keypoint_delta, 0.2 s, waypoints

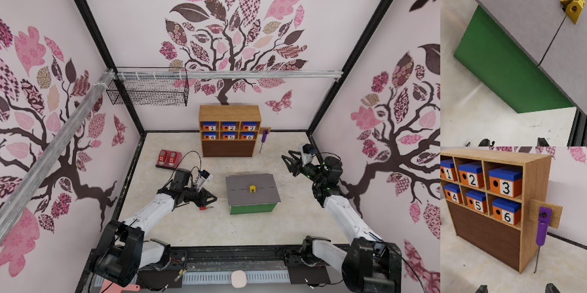R 308 634 476, -58 14 81, 81 -1 58, 43. L -27 775 339, 82 56 16, 50 -55 -66, 35. Camera 890, 1 77 64, 100 -1 0

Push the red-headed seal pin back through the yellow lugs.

R500500500496500497504500503 L489496487459562483459529514
